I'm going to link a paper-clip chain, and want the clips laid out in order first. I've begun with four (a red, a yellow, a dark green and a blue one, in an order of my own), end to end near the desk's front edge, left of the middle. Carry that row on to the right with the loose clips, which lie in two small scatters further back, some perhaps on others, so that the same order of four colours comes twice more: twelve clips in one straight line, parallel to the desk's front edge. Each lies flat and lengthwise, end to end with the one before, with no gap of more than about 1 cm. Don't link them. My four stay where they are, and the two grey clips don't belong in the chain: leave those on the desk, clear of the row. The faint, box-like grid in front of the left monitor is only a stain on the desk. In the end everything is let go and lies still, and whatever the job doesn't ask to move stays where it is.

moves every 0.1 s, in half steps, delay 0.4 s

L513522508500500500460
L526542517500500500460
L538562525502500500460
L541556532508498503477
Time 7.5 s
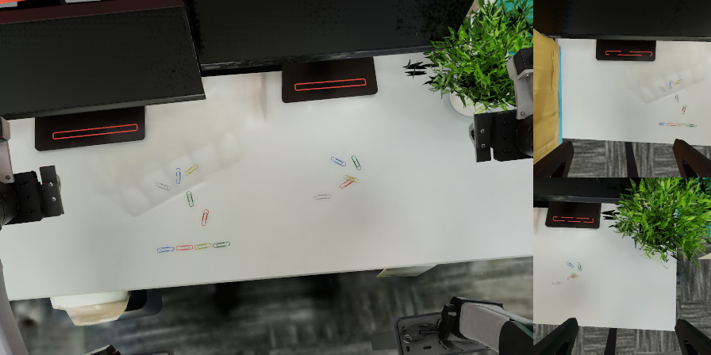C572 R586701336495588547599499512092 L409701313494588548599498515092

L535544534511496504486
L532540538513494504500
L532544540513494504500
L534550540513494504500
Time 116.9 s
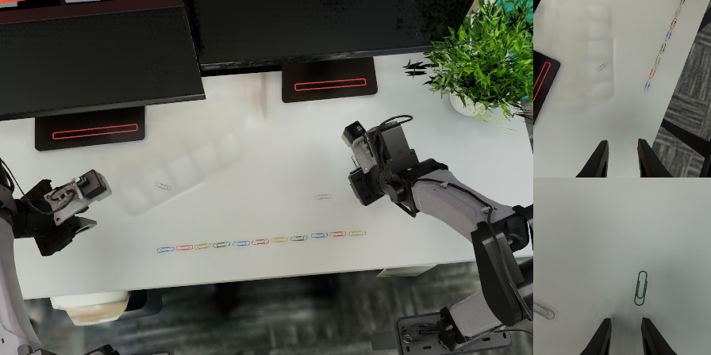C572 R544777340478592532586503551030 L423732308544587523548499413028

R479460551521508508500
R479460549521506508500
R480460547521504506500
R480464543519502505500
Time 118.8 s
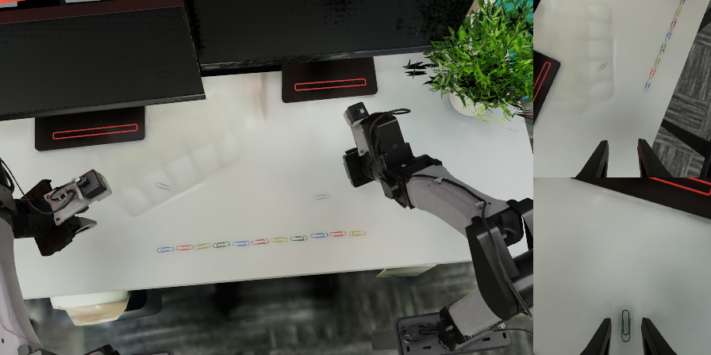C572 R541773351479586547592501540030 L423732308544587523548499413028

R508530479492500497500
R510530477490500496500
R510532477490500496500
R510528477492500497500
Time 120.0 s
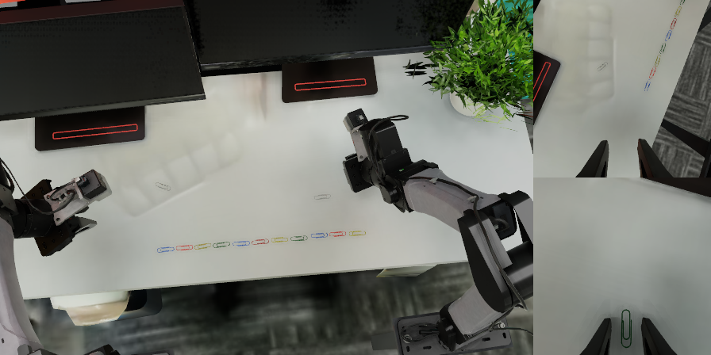C572 R542778349479587546592501540021 L423732308544587523548499413028

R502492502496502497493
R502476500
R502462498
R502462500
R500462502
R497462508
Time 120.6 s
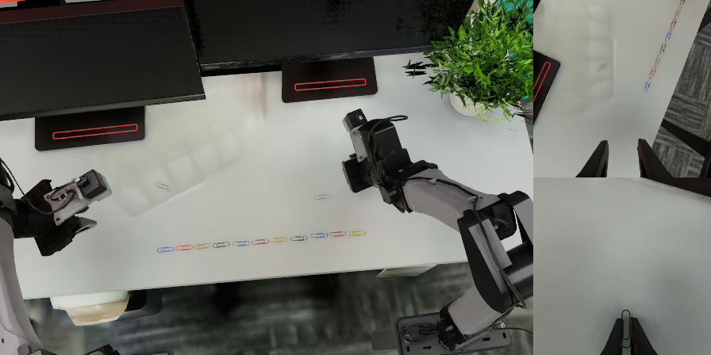C572 R542778349479587545592501540009 L423732308544587523548499413028

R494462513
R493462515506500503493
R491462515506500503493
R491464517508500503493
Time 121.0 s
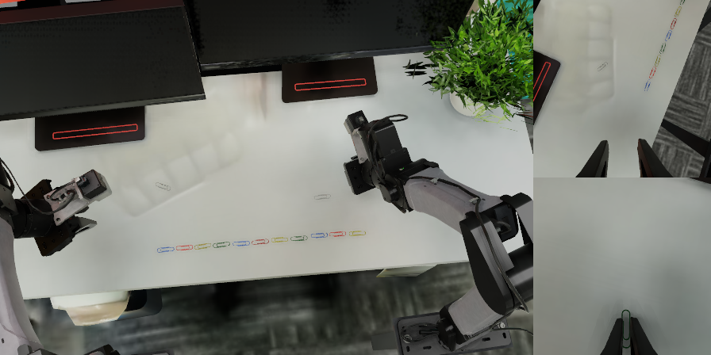C572 R543778347481589542592500540009 L423732308544587523548499413028

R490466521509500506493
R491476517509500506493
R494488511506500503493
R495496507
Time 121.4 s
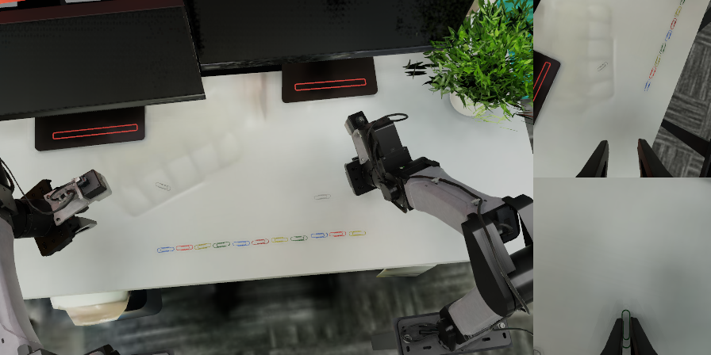C572 R543777346482590540592500540009 L423732308544587523548499413028

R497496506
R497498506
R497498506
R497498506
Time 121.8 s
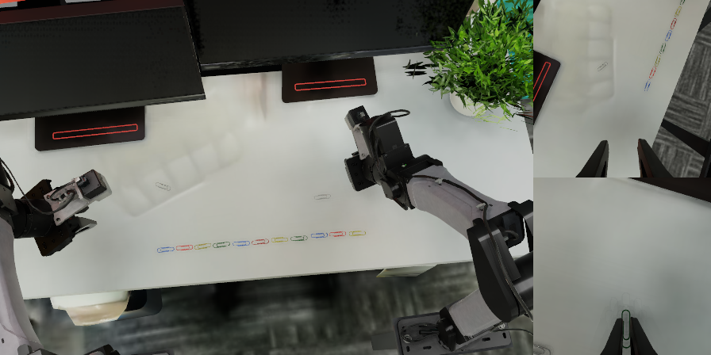C572 R543773348481588543592500540009 L423732308544587523548499413028

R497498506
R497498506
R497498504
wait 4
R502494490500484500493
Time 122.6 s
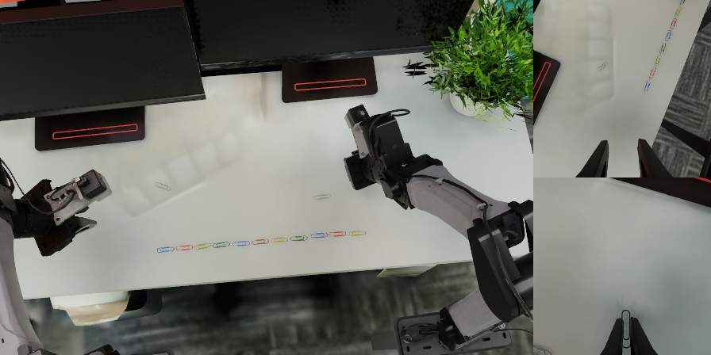C572 R542773349481588544592500539009 L423732308544587523548499413028

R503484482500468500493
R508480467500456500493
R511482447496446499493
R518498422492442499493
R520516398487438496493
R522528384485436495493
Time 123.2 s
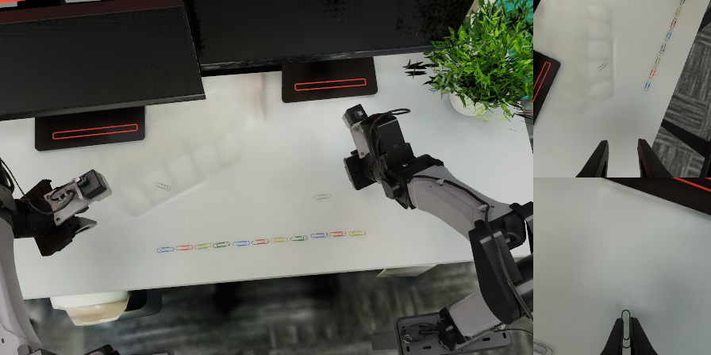C572 R542771349478587545589499545009 L423732308544587523548499413028

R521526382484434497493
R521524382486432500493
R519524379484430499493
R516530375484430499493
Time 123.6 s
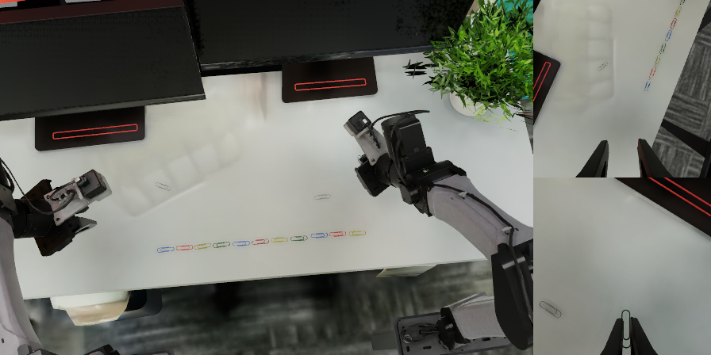C572 R544766344468585542576496565009 L423732308544587523548499413028

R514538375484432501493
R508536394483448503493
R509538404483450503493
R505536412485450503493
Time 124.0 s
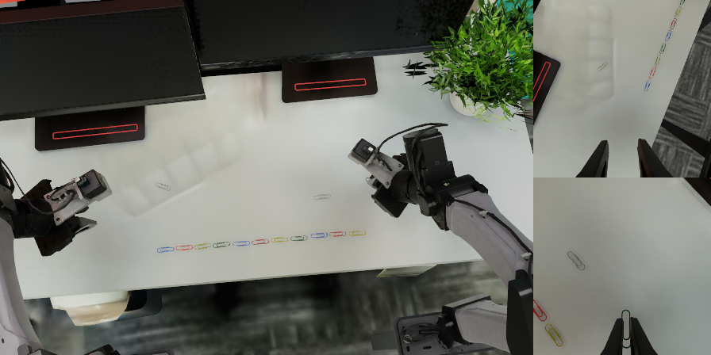C572 R547766333460586532555494583009 L423732308544587523548499413028

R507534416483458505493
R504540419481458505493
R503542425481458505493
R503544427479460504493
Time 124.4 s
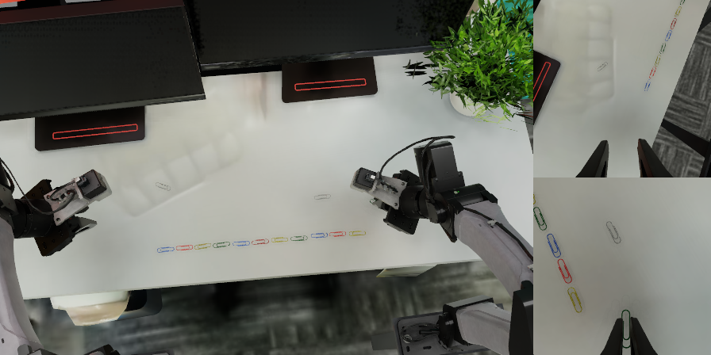C572 R550768324456587522533493594009 L423732308544587523548499413028

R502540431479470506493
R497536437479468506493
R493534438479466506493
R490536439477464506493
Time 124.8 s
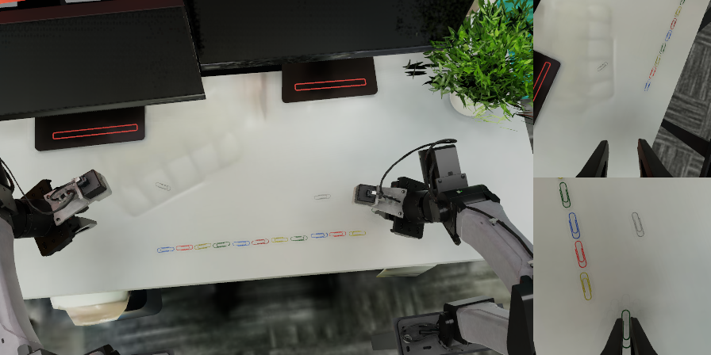C572 R551771320454588515515491598009 L423732308544587523548499413028

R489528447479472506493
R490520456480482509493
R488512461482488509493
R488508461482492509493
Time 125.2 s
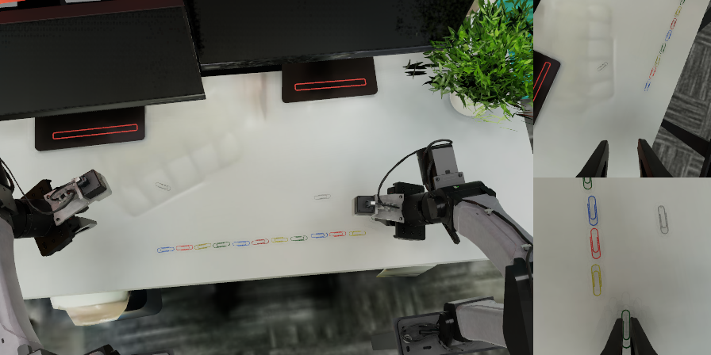C572 R551775318454589508501492600009 L423732308544587523548499413028

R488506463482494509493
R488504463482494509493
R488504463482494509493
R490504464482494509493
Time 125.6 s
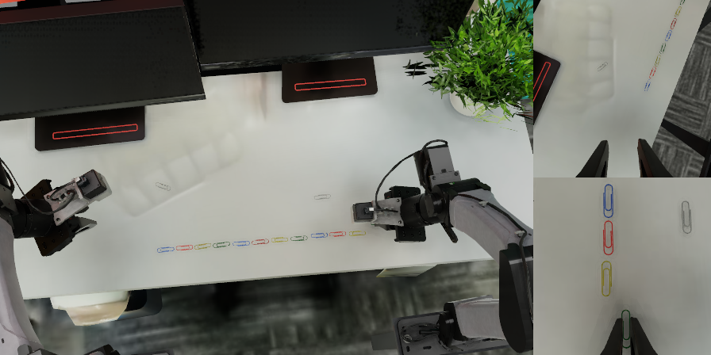C572 R551777316455589503494494600009 L423732308544587523548499413028

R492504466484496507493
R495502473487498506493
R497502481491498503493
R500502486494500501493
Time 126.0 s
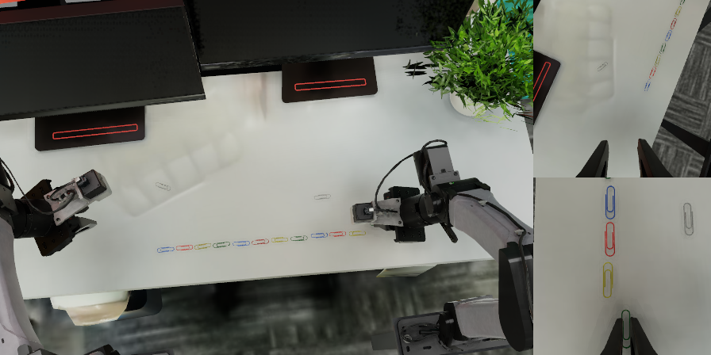C572 R550778315454589501493495600009 L423732308544587523548499413028

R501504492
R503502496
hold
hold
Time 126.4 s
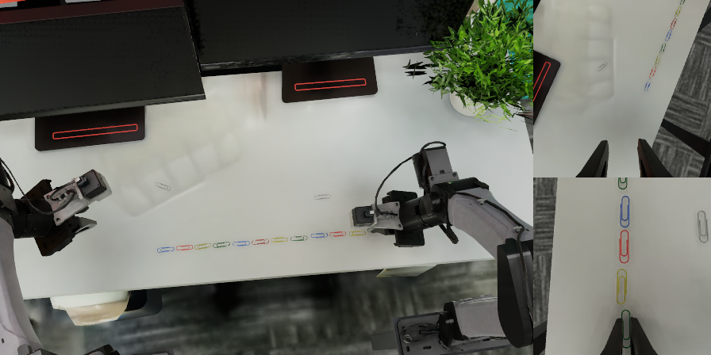C572 R549778312451587496491500600009 L423732308544587523548499413028

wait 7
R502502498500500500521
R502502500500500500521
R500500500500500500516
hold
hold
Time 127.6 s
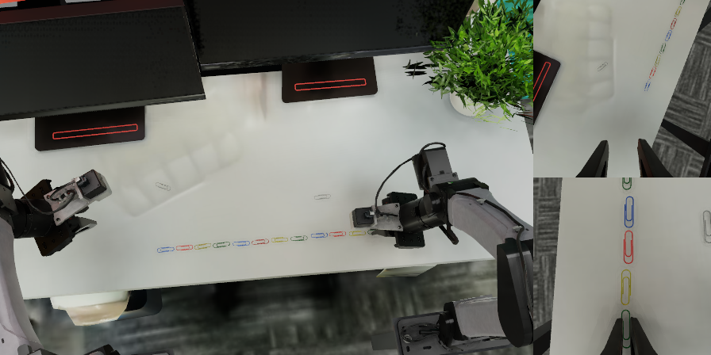C572 R549778312451587495491501600010 L423732308544587523548499413028

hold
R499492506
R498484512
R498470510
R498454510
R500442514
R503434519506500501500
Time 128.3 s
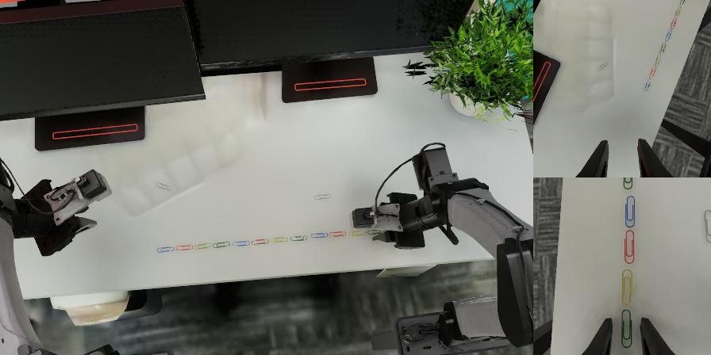C572 R549778311451587494491502600028 L423732308544587523548499413028

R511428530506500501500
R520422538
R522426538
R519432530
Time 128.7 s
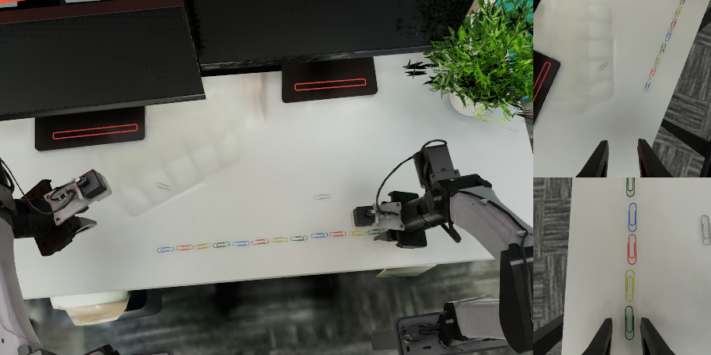C572 R549774311451587493491503600028 L423732308544587523548499413028

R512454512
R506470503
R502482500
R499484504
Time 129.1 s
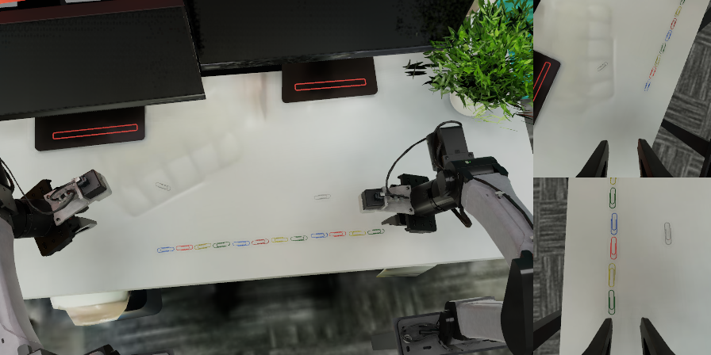C572 R552764317451587496492501600028 L423732308544587523548499413028

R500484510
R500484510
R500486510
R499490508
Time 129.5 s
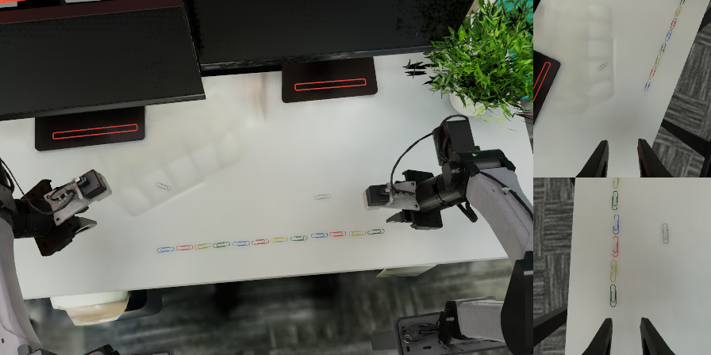C572 R553762317451587493491503600028 L423732308544587523548499413028

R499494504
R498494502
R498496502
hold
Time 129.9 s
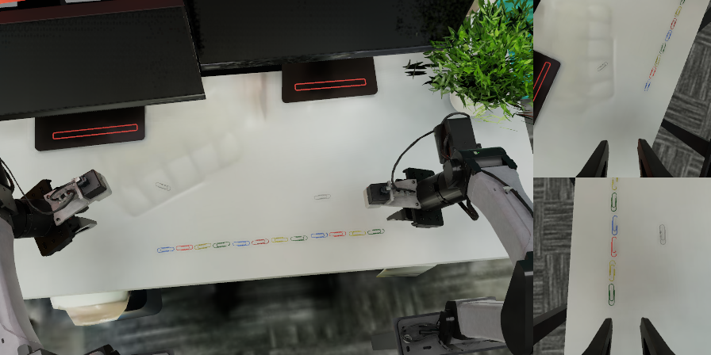C572 R553760318451587494491502600028 L423732308544587523548499413028

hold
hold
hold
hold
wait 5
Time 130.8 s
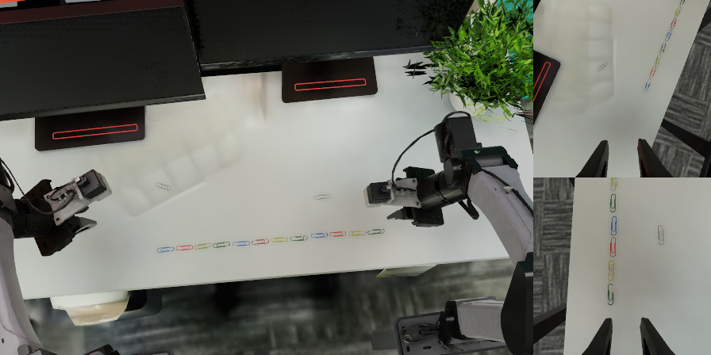C572 R553760318451587494491501600028 L423732308544587523548499413028

hold
hold
hold
hold
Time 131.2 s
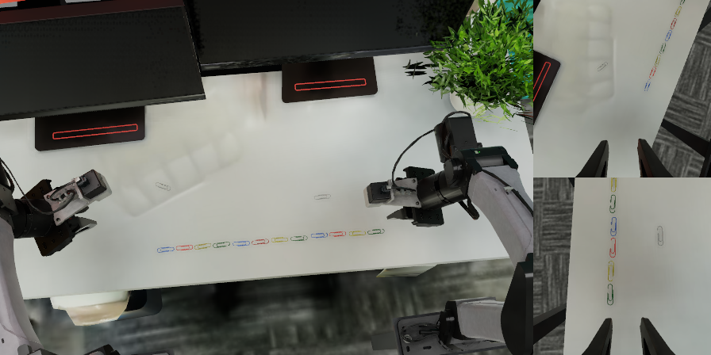C572 R553760318451587495491501600028 L423732308544587523548499413028

done
